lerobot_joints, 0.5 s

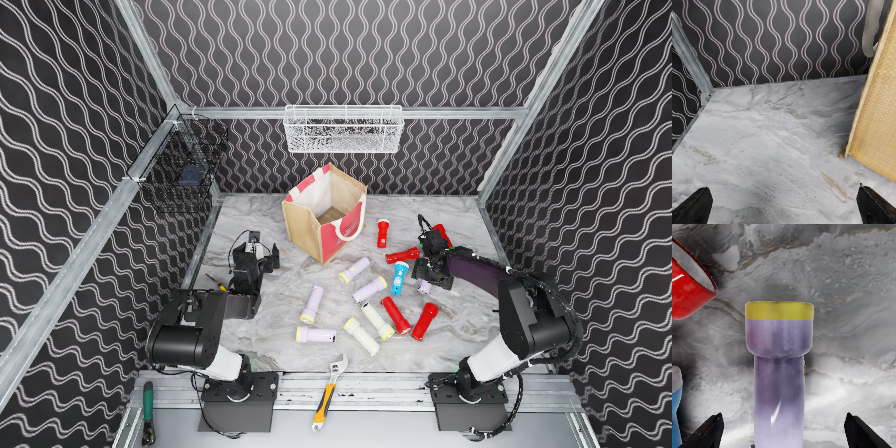R joints 14 92 52 -33 13 35, 320 -265 51, 31 -15 -94, -39 -92 2, 77. L joints -4 86 20 51 -8 4, 388 302 130, 96 8 -27, 5 -99 -12, 93. Camera -130 48 891, 63 0 -78, 1 -100 0
{"right_j1.pos": 14.1, "right_j2.pos": 92.0, "right_j3.pos": 51.6, "right_j4.pos": -33.4, "right_j5.pos": 12.9, "right_j6.pos": 35.1, "right_grip.pos": 83, "left_j1.pos": -4.2, "left_j2.pos": 86.5, "left_j3.pos": 19.8, "left_j4.pos": 51.0, "left_j5.pos": -8.5, "left_j6.pos": 4.0, "left_grip.pos": 100}

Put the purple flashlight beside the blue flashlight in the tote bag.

{"right_j1.pos": 13.2, "right_j2.pos": 96.4, "right_j3.pos": 51.6, "right_j4.pos": -29.1, "right_j5.pos": 12.5, "right_j6.pos": 34.0, "right_grip.pos": 82, "left_j1.pos": -4.2, "left_j2.pos": 86.5, "left_j3.pos": 19.8, "left_j4.pos": 51.0, "left_j5.pos": -8.5, "left_j6.pos": 4.0, "left_grip.pos": 100}
